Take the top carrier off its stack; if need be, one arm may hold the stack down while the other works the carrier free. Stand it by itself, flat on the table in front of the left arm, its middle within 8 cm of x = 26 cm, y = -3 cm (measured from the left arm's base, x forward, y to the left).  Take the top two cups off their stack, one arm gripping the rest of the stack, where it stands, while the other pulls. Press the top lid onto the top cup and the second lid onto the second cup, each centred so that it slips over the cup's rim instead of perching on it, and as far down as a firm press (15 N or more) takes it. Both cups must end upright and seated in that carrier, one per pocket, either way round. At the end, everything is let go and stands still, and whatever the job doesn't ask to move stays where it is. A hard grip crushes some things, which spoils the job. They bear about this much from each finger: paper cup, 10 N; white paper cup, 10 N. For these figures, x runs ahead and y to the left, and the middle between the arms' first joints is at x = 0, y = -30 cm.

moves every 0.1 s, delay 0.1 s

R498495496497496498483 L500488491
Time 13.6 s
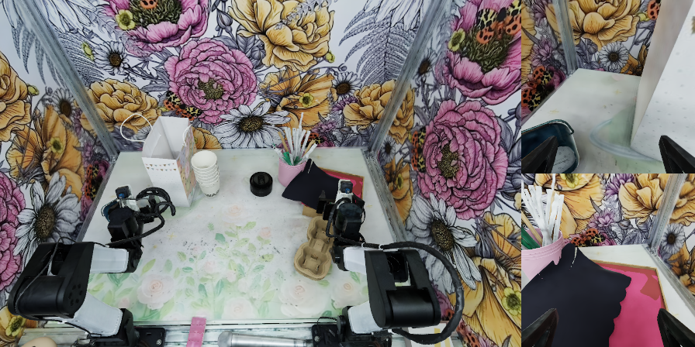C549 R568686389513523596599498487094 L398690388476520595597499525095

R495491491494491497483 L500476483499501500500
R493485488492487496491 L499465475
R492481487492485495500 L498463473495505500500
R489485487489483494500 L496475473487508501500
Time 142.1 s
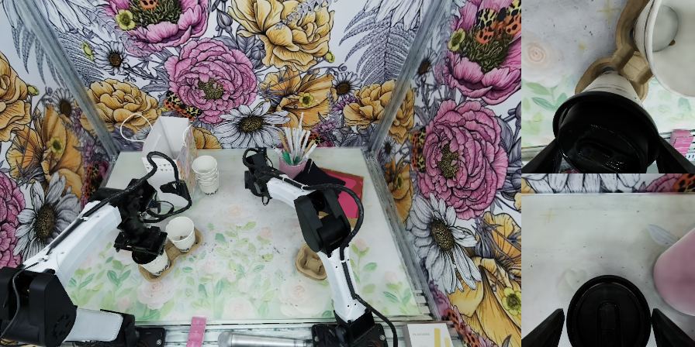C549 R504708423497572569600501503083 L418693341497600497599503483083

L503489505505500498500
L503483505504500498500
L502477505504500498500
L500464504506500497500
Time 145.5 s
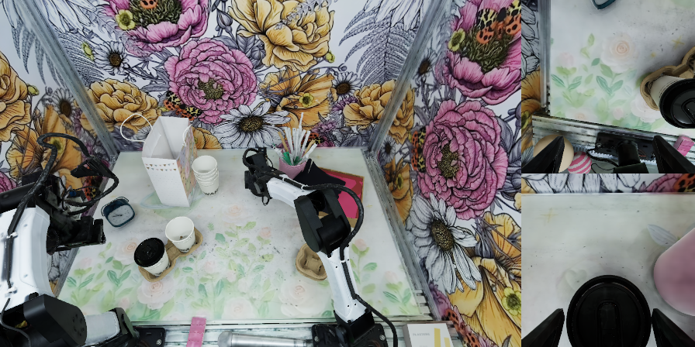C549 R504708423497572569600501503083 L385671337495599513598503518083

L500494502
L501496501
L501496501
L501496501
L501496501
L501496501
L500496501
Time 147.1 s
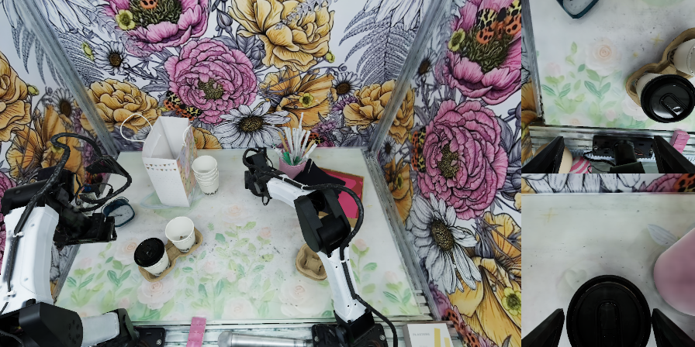C549 R504708423497572569600501503083 L394669340498599515600501505083

L536510495495508501500
L535512495495508501500
L536513496495507501500
L533513497496507502500
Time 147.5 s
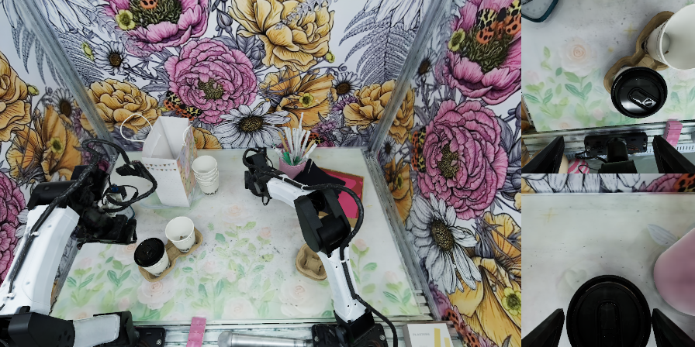C549 R504708423497572569600501503083 L408671340501599512600500490083

L523520498497504502500
L512527500497500502500
L506529501498499502500
L505524504
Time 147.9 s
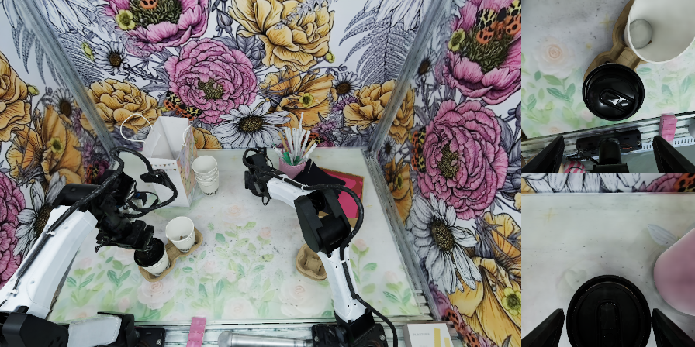C549 R504708423497572569600501503083 L416676338503600507598499483083

L505520505
L503515504
L500514503
L499513503
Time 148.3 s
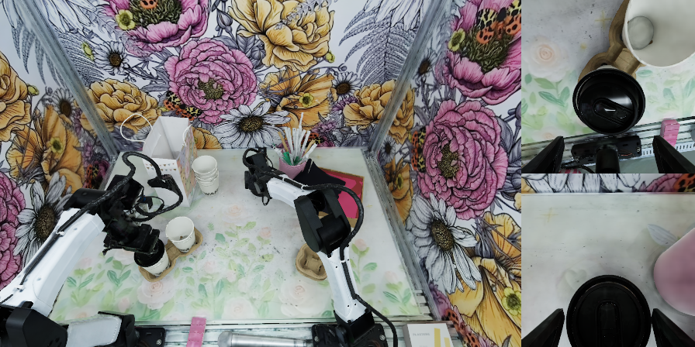C549 R504708423497572569600501503083 L418682339503600507598499482083

L499513502
L499513501
L499513500
L499511500
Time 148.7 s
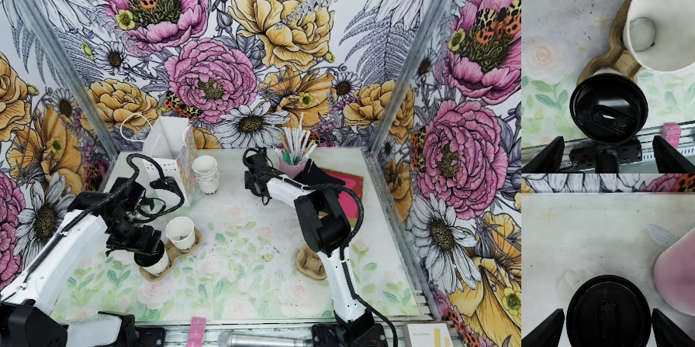C549 R504708423497572569600501503083 L418685339503600507599499483083

L498508500
L498505501
L498504500
L498504499
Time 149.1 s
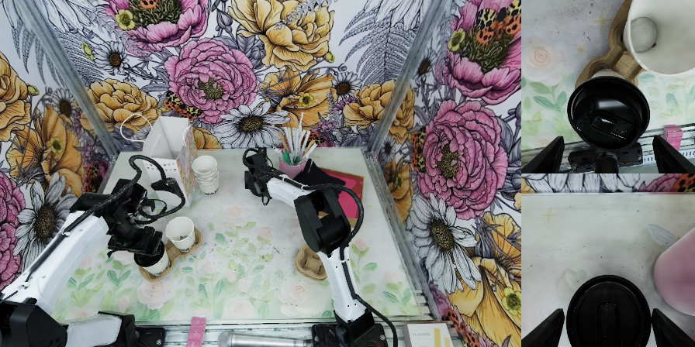C549 R504708423497572569600501503083 L419686339503600507599499483083

L498504499
L498504499
L498504499
L498504498
L498504499
L498503498
L498503499
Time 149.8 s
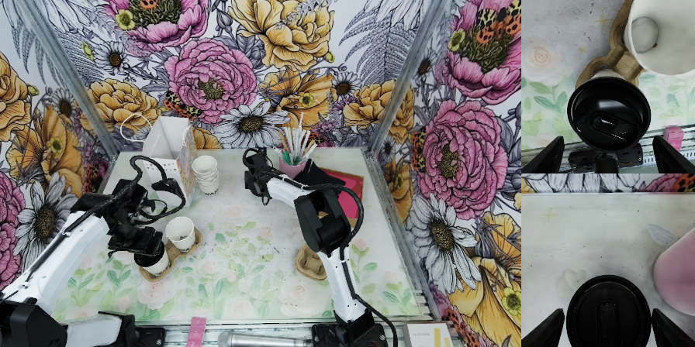C549 R504708423497572569600501503083 L419686339502600508599499483083

L498503499
L498503499
L499502498
L498503498
L498502498
L498502498
L498502498
L498502498
L498502498
L499502499
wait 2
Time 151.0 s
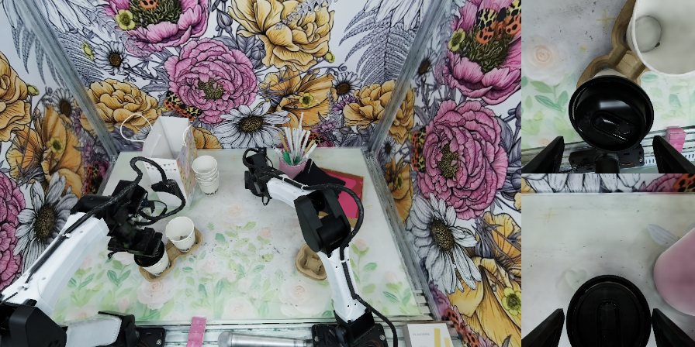C549 R504708423497572569600501503083 L418687339501600508599500484083

hold
hold
L500505500
L501509500
L500510500
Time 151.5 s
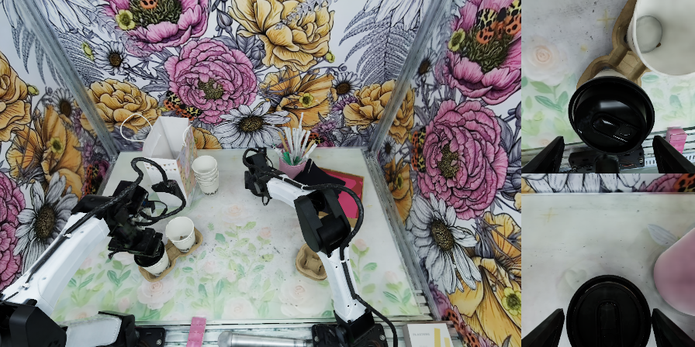C549 R504708423497572569600501503083 L418688339501600508599501484083

L501508502
L500508500499501500500
L500509498497501501500
L499509496496501501500
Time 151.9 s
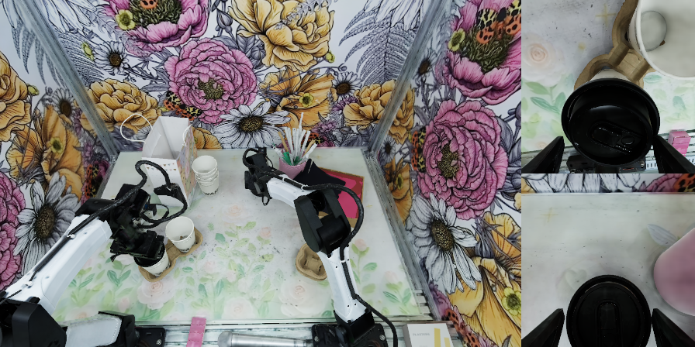C549 R504708423497572569600501503083 L418690339501600507599501484083

L499509495496500501500
L498511493494500501500
L498512492494500501500
L497513491493500502500
L497515489491500502500
L497515489491500502500
L497515489491500502500
L497514489492500502500
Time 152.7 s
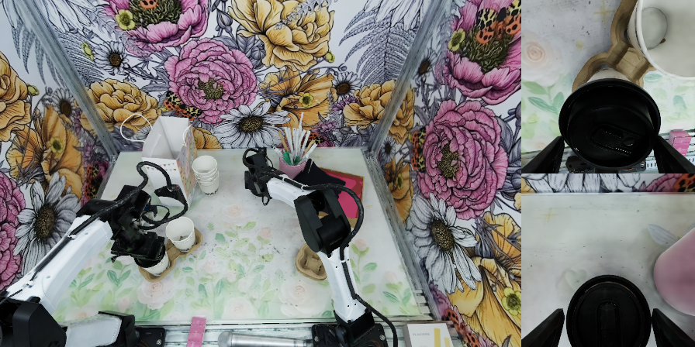C549 R504708423497572569600501503083 L419691338501600506599500483083

L496514489492500502500
L496514490492500502500
L496514490492500502500
L496514490492500502500
L496514490492500502500
L497514491492500502500
L498515493493500502500
L497519488490500503500
L496524483487500503500
L496524484487500503500
L495526480485500503500
L494528476483500504500
L494530474482500504500
L494530474481500504500
L493531471480500504500
L493533469479500505500
L493535466477500505500
L492536465476500505500
L492535465477500505500
L493535465477500505500
L493535465477500505500
L492535465477500505500
L492535465477500505500
L493535465477500505500
L492535465477500505500
L492535465477500505500
L493535465477500505500
L493535465477500505500
L494529473481500504500
L495522481486500503500
L496515489491500502500
L498509496495500502500
L499502501499500501500
L500495507503500500500
L500492507
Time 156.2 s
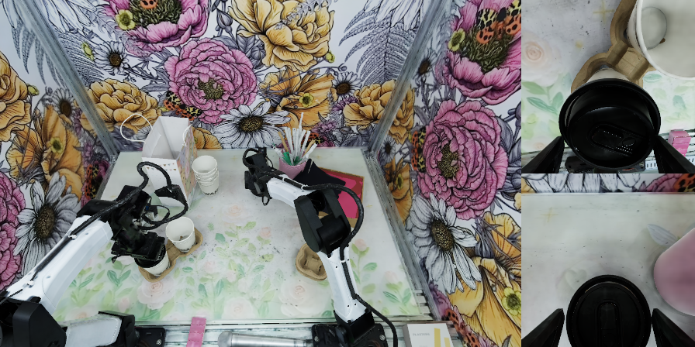C549 R504708423497572569600501503083 L419691338501600506599500483083

L500487507
L500484508
L500483506
L499489503
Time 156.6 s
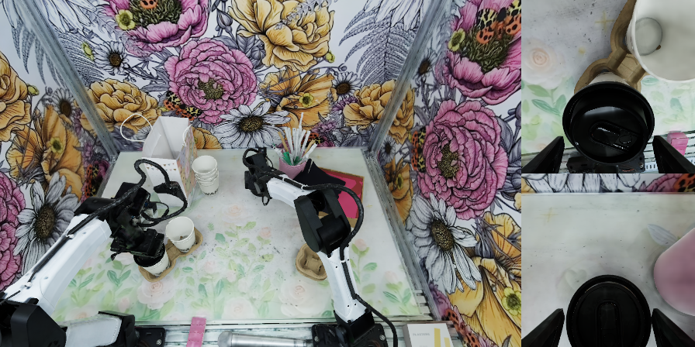C549 R504708423497572569600501503083 L419688340501600510599500484083

L499494500
L499497499497500501500
L499497500
L499497501
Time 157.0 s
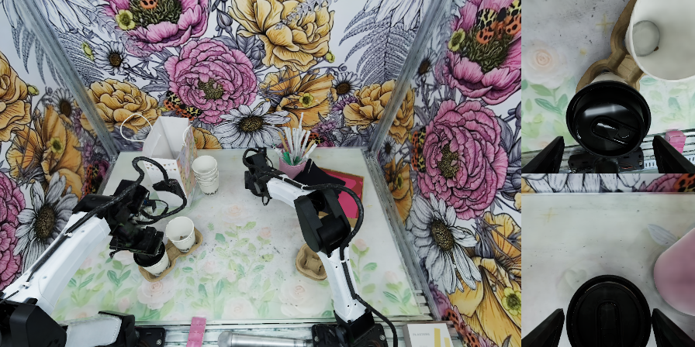C549 R504708423497572569600501503083 L419687340501600509599501484083

L500497501
L500497501
L500497501
L500497501
L500497501
L500497501
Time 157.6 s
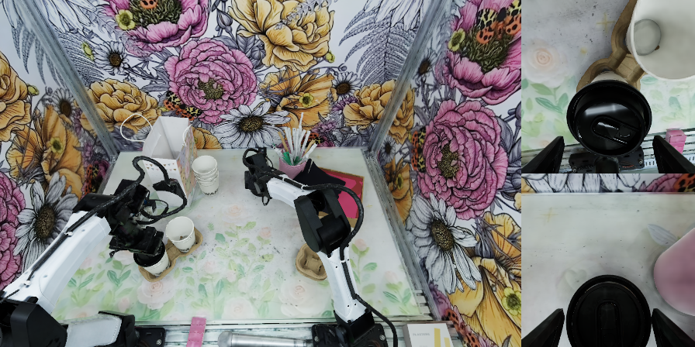C549 R504708423497572569600501503083 L419687340501600508599501484083

hold
hold
hold
hold
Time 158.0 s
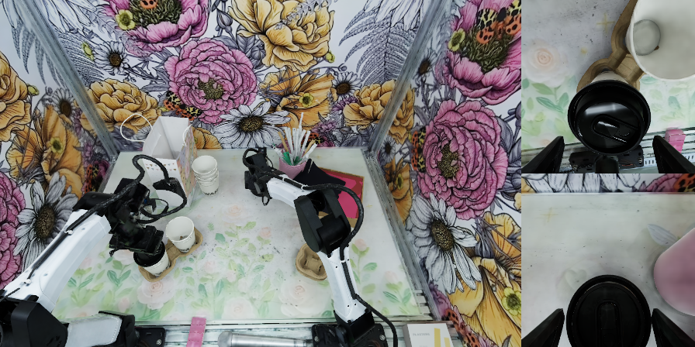C549 R504708423497572569600501503083 L419686340500600508599501484083

hold
R500502500499501499500
R501504500
R500502500
R500499500500501500500
R500498500
R500497501
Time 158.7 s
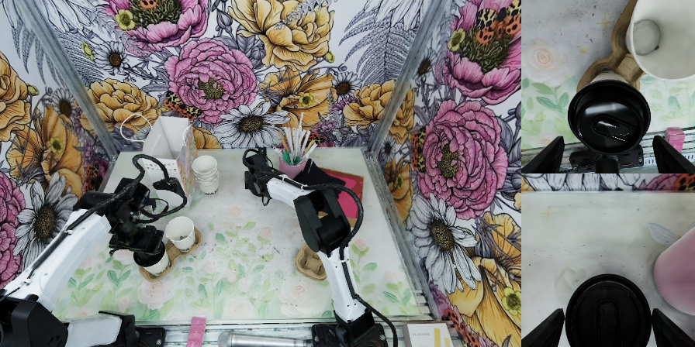C549 R504708423497573569600501503083 L419686340500600508599501484083

R500498501
R500498501
R500498501
R500498501
R500497501
R500498501
R500498501
R500498501
R500498501
R500498501
R500498501
R500497501
R500498501
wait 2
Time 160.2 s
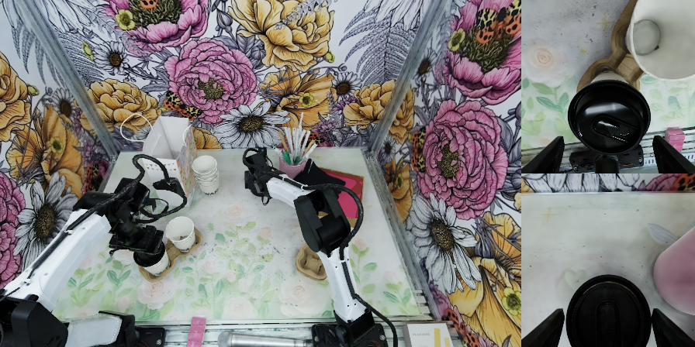C549 R504708423497573569600502502083 L419686340500600508599501484083

R500501500
R500504500499500498500
R500501500500500499500
R500499500
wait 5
R500499500500500500473 L497486500
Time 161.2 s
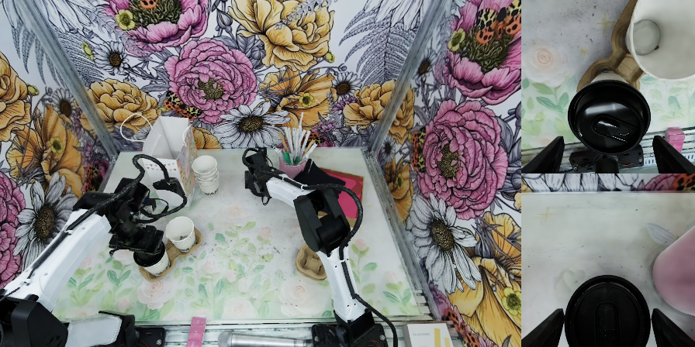C549 R505708424498573569600501502083 L419686340500600508599501484083

R500499500500500500473 L493471499501498500500
R500499500500500500485 L492463498
R500499500500499500491 L478471493500494500500
R500499500501500500492 L466483488498491501500
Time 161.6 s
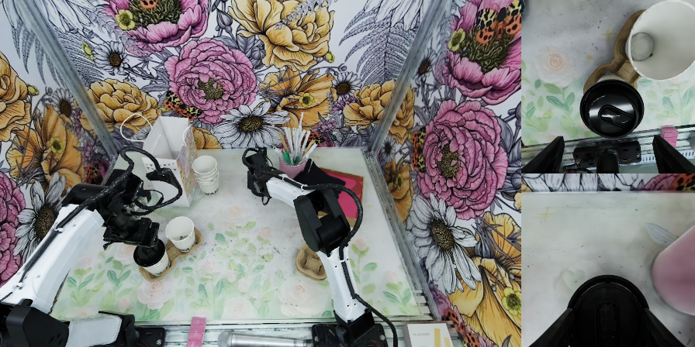C549 R505708424498573569600501502065 L417677343501599512599501486083

R500499500500499500492 L461491486498489501500
R499499499 L461491488501490500500
L461488491503491500500
L462488493504491500500
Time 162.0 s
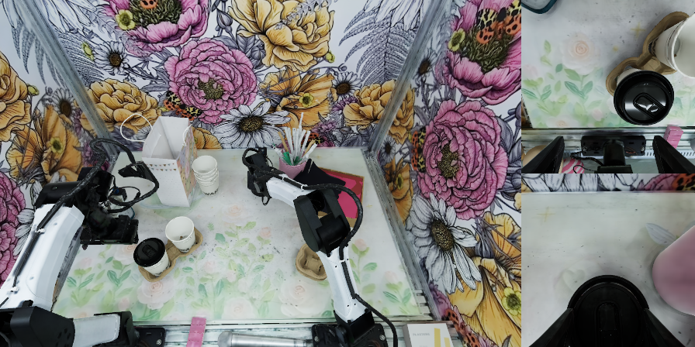C549 R505708424498573569600501502065 L404674340498599510600502501083

R499490500502500501490 L463489494504492500500
R499482500503500502490 L463490494504492500500
R499475501505500503490 L465491495504492499500
R497464493505499503500 L479494498503496499500
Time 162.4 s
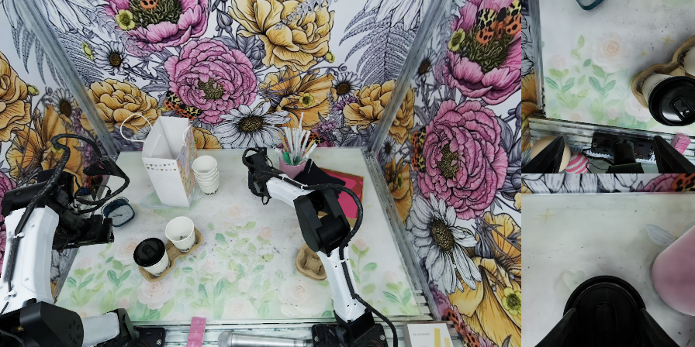C549 R505708424498572569600501501057 L389670338494599514599504516083

R494451486505499503500 L493498501
R496453486505500503500 L502500502501503498500
R500500500500500500500 L500500500500500500500
R500500500500500500500
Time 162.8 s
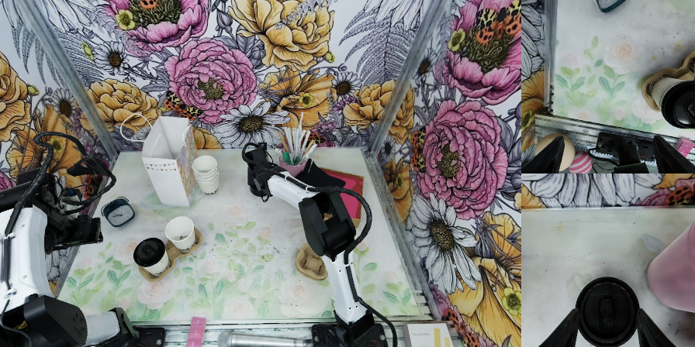C549 R504698422496569572600503502055 L384669337493599514598504520083

R502508500
hold
R500497501
R500497501
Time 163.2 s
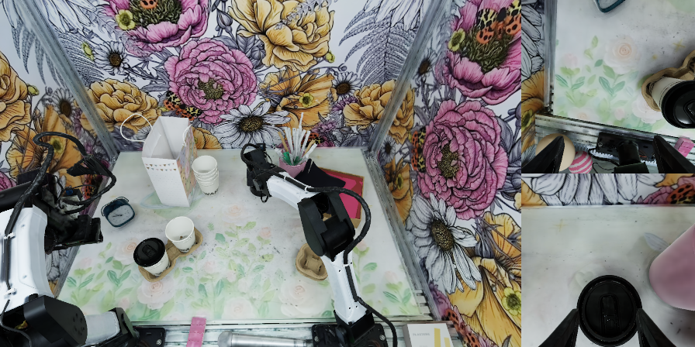C549 R503700422497570571600502502055 L384669337493599514598504520083

R499499505501500501526
R499502510502500502526
R499507509501500501515
R500514507
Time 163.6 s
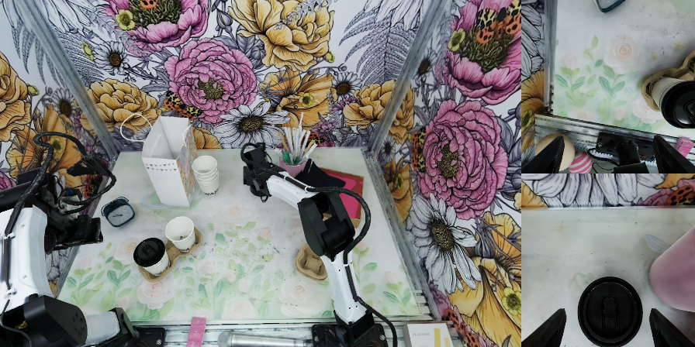C549 R503699422497570571600503502080 L384669337493599514598504520083

R500519505498500499500
R500518504
R500515503
R500512503499500500500
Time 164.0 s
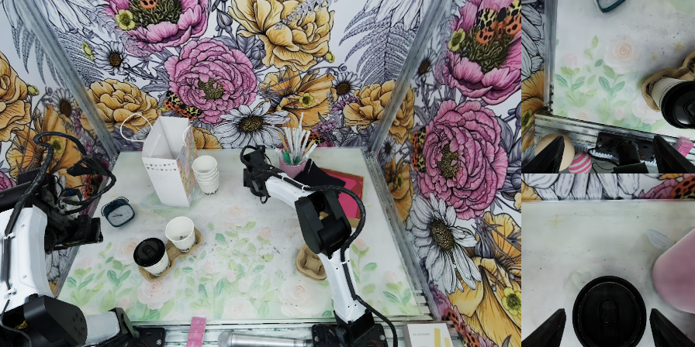C549 R503704423498572570600501502080 L384669337493599514598504520083

R500511503
R501513502499500500500
R500511503
R500510503
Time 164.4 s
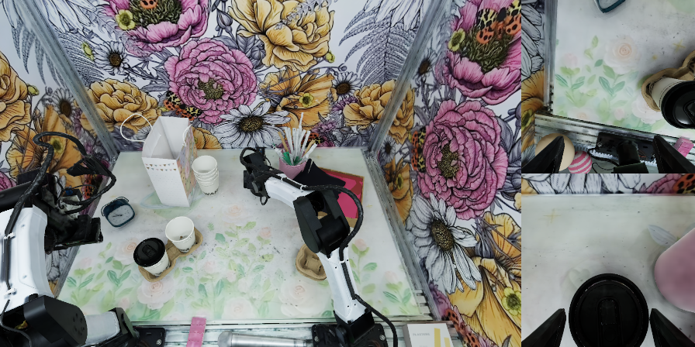C549 R503707423498572569600501502080 L384669337493599514598504520083

R501511502499500500500
R500509502
R500507503
R500505503
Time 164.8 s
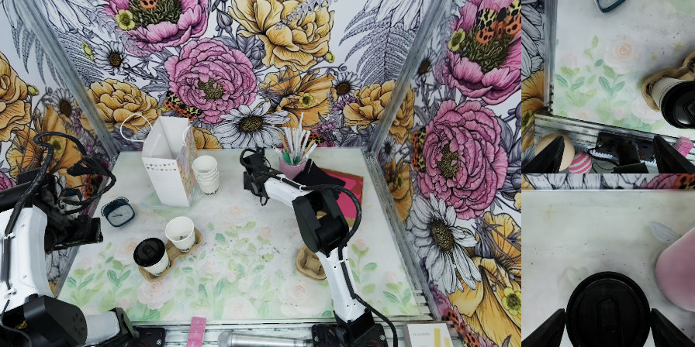C549 R503708423499573568600500502080 L384669337493599514598504520083

R500504503
R500503503
R500503503
R500503503
R500503503
R500503503
R500501503
